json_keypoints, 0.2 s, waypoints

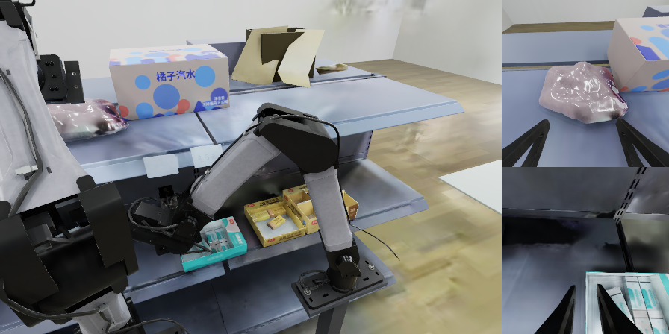R 252 99 63, 79 0 -62, 3 -100 3, 31. L 271 268 433, 85 0 -52, -2 -100 -2, 92. Camera -312 118 583, 79 -32 -52, -37 -93 0
{"right": {"points": [157.4, 98.7, 137.2, 251.3, 124.8, 62.7, 252.8, 73.7, 64.2]}, "left": {"points": [168.4, 268.7, 495.9, 269.6, 212.2, 431.9, 271.8, 324.1, 434.6]}}

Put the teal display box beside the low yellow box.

{"right": {"points": [157.9, 100.7, 127.0, 257.2, 121.2, 57.7, 256.5, 69.1, 61.1]}, "left": {"points": [168.3, 268.7, 496.1, 269.6, 212.2, 432.2, 271.8, 324.1, 434.8]}}
